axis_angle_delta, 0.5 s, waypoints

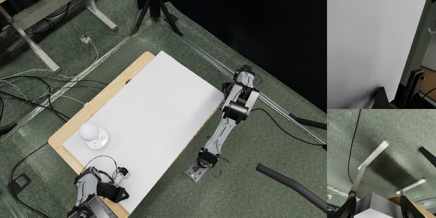R 136 -608 -6, 16 8 -98, -70 71 -5, 64. L 172 138 12, -61 -27 -75, -70 -27 66, 0. Camera 56 8 1042, 26 -28 -92, -74 -67 0

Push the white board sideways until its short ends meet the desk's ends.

right position: 0.7 3.3 -0.9; rotation: 0.92 -0.27 0.29 6.3; gripper: 6.4
left position: -1.5 1.9 -0.8; rotation: 0.63 0.44 -0.65 4.4
